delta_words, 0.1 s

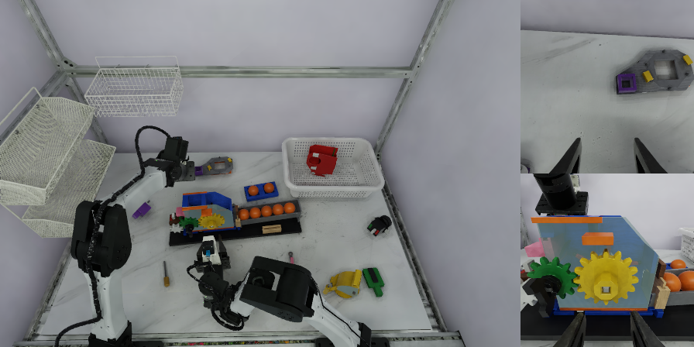R -137 803 413, -13 0 99, 99 -2 13, 41. L -263 765 656, -9 77 64, 99 2 11, 46. Camera 891, 1 76 65, 100 -1 0

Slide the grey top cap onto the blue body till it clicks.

R right 0 tipaway 0 open 1 L right 16 down 14 away 30 tipaway 5 ccw 2 open 1
